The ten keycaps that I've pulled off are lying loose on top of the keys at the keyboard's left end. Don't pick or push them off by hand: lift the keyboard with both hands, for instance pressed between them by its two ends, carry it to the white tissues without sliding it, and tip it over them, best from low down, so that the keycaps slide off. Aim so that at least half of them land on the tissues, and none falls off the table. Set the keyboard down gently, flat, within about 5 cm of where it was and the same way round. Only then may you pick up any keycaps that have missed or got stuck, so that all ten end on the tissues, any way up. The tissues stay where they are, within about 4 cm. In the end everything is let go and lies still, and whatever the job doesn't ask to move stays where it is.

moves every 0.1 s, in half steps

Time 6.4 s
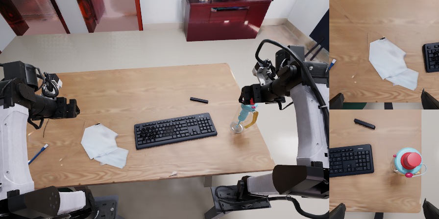C552 R586630358493588547600503508092 L412629343497588547600499507092

R483510508499498502500 L521512506499500496500
R466518515496498505500 L540524514498498491500
R447528524496498507500 L561532520498498487500
R442534533497498510500 L567534521498494485500
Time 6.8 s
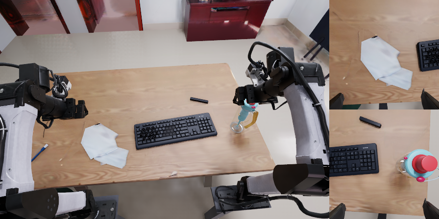C552 R580633360489589544599506512092 L419634346503589545600494505092

R443538531497500510500 L567532521498492485500
R445540530495502511500 L567534521499490483500
R445542530495502511500 L567538521499490483500
R449544531495502511500 L565540521496490484500
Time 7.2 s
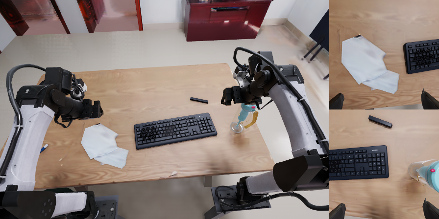C552 R571641364485590542599511513092 L431641349510590543599486506092

R450550529495500511500 L565542519496490484500
R452552528495500511500 L564546523497490482500
R451552525495498511500 L563550520494490484500
R453556524494496513500 L563552520492492483500
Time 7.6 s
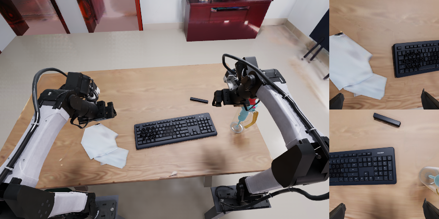C552 R565650369481590539598515512092 L441649353516589542597479508092

R456560523496496513500 L565554521493492481500
R458560521494496515500 L563552518495492482500
R463564518494494515500 L564556515493494481500
R467566520494494515500 L564560515494494479500
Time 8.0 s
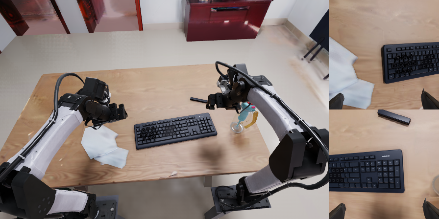C552 R560661373476590537597521513092 L451658357522588541595471511092

R468566516494494515500 L563560514492496479500
R475568516494494515500 L559566511491496481500
R479568515494494515500 L557568510492496479500
R485568514494494515500 L554568507491496481500
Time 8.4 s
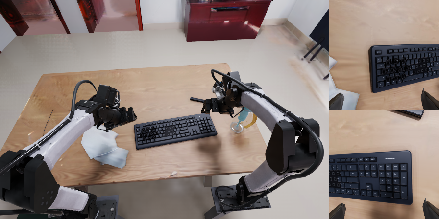C552 R557673376470590533595526515092 L459669360529587540592463514092

R490562512494494513500 L545568503491498481500
R497554510496494513500 L537560500492498483500
R499544510499494512500 L530552498492500485500
R499536510499494510500 L528542498493500488500
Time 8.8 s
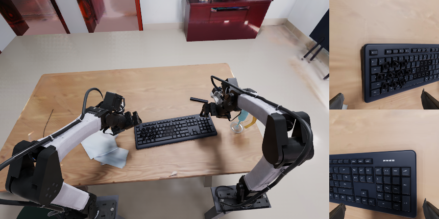C552 R557683377465589530594532514092 L464679361534586538589457517092

R500528508500494508500 L525534499495500488500
R500522508500494506500 L520528497496502491500
R500518506500496506500 L516524496496502493500
R500516506502496507500 L514520496498502493500
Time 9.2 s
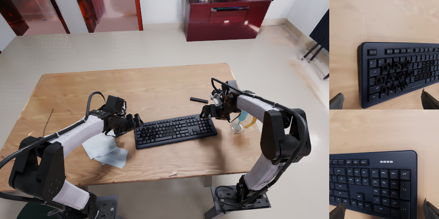C552 R557687377463589528593534515092 L465684361537585537587454518092

R500514506502496507500 L513520498498502493500
R500514506501496504500 L513520498498502493500
R500514506501496504500 L511520499498502493500
R500512506501496504500 L509516498497502495500
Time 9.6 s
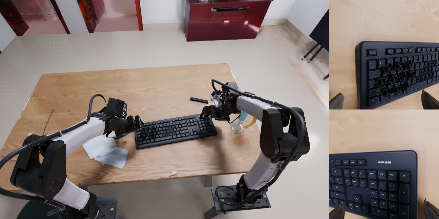C552 R558689377462588527593535515092 L466687361539584537586453518092

R500506506503496505500 L509508498
R498502506503496503500 L506504500
R498500506 L506502502
R498500506 L506502502
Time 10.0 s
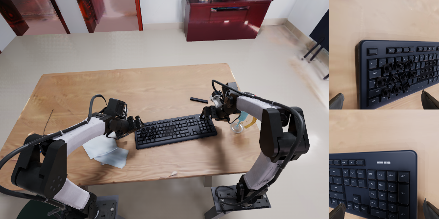C552 R558689378462588527592535515092 L466687361539585536586452518092

R498500506 L506502502
R499502504 L506502502
L504500499
hold
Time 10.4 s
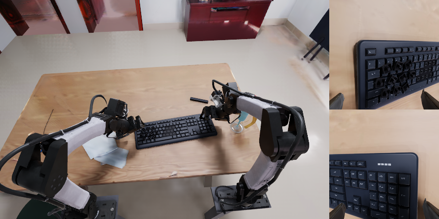C552 R557689378460588528592536517092 L467688361540584536586452518092

hold
hold
hold
R503516503 L505516504
R506528508 L511528505
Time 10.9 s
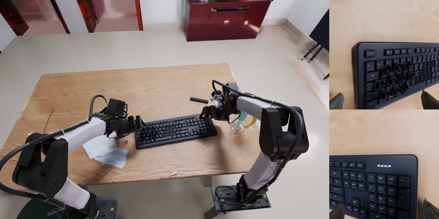C552 R558691379460587529592536517092 L467688362541583537585451517092

R507536506 L512538501498498499500
R506526502 L509530498
R502518501 L504522499
R498514499 L504518501
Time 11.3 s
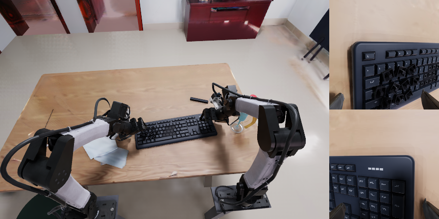C552 R558695380460587528592536517092 L469693362542583537585450518092

R498516499 L504520499
R499514498 L502518499
R496514499 L504518499
R494514498 L504516501
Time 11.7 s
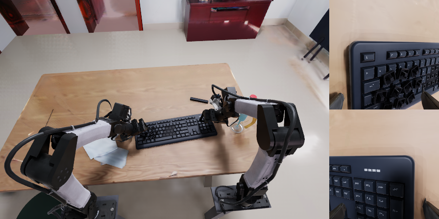C552 R558698380460587528592536517092 L470695362542583536584449518092

R495512496 L502516501
R493508496 L500512500
R492506498 L499510502
R492506498 L499508502
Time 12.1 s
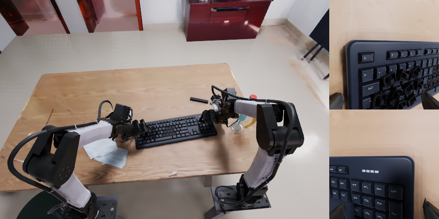C552 R558699380460587529592536517092 L471697362542583536584449518092

R495506496 L498506501
R495506496 L496504501
R495506496 L496504501
R497506497 L496504501
R497506497 L498504501
R497506497 L498504501
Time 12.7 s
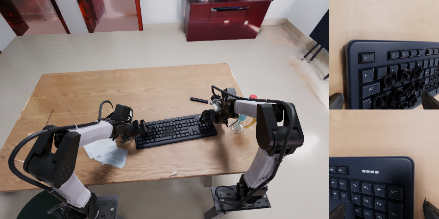C552 R558699380460587529592536517092 L471697362542584536585450518092

R497506495
R497506495
R497506495
R497506495
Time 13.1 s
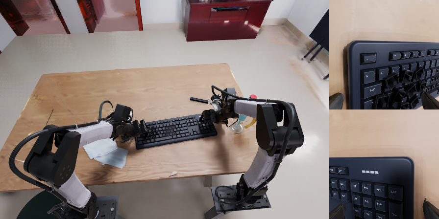C552 R558699380460587529592536517092 L471698362541584536585451518092

R497506495
R497506495
R488508490496498501500 L509500498
R479510488 L519502499498502499500
R468508482494494507500 L526498497497504495500
R459504478492492512500 L532490499498506491500
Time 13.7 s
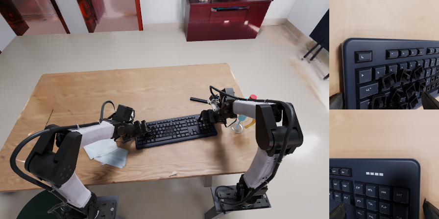C552 R557699380461587530592536518092 L472698361540584536585451518092

R453500474491490518500 L538482499500510487500
R446496472491486522500 L551474498499514481500
R447494474491486522500 L550470500501514482500
R448490477494486521500 L549468502501514482500
R446464486500486523500 L553440511508514479500
R445438496505486524500 L556410521515514477500
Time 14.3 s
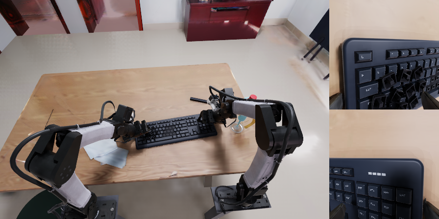C552 R556699380460587529592536518092 L472698361540584536586452518092

R444416500508486523500 L558388523517514476500
R444394505512484524500 L559368527522514475500
R445394511516486523500 L559370532524514474500
R424378519522484525500 L539362536527514472500
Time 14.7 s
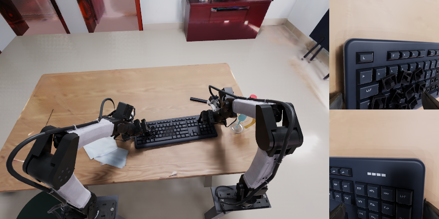C552 R556698378461589525592536516092 L472694361538586535586453519092

R423382521522484525500 L540376533523514471500
R405370518521482527500 L522370533523514471500
R416380515521482527500 L533380530523516471500
R397384516517482528500 L516372532523518471500
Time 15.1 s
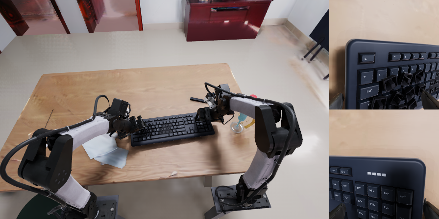C552 R551693379461589525592535517092 L467690363537586535586454522092

R384388518513484527500 L503368534523520471500
R393396517513484527500 L512376531525520470500
R406410516511486526500 L525382530527522470500
R399424512509488526500 L519404526523524471500
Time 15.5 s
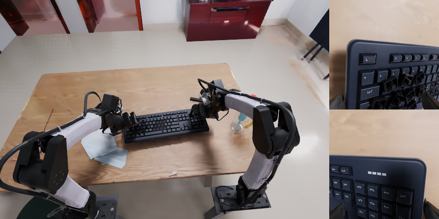C552 R544689381461588526592535518092 L459686365536586537586454523092

R376424518511486526500 L499418531519524472500
R365420521513484527500 L490428535517522472500
R362418524513486527500 L487430538519524472500
R360416522513488527500 L487434536519526472500
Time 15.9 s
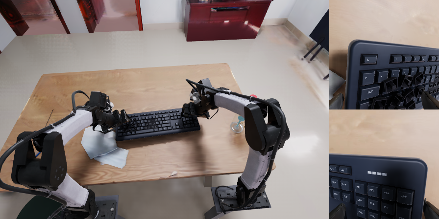C552 R532689382462589525592534519092 L447685368536586537585454524092

R383418516511488528500 L511436528519526472500
R394418513511488528500 L521434527519526472500
R385416515511488528500 L514434531519526470500
R364414515511486526500 L491434537519524470500
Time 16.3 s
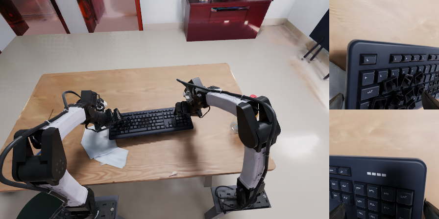C552 R523689385462589525592534518092 L438685369537585536585453523092

R379416507511484526500 L505436533519524472500
R391418502509484528500 L516436530520524473500
R386416504509486528500 L512436531523524471500
R362412510513486527500 L491438537523522471500
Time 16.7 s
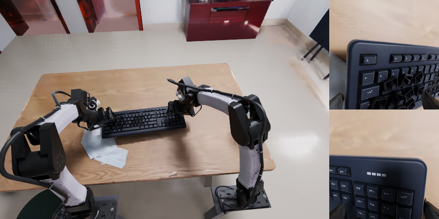C552 R514689387462589526592534518092 L429685371537585537585453523092

R377412502511484526500 L503438534522522473500
R388412499511484528500 L516438532524522474500
R382410503516486530500 L513436535531524474500
R362406508524484532500 L493436540536522475500
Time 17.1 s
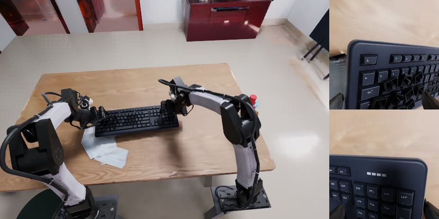C552 R505690388462588528592533519092 L420685374537584539585452521092

R375406501522484531500 L504438535534522477500
R382402499522484531500 L510438536534522477500
R374400503524484532500 L507436540538524478500
R384400504522484531500 L516438538534524477500
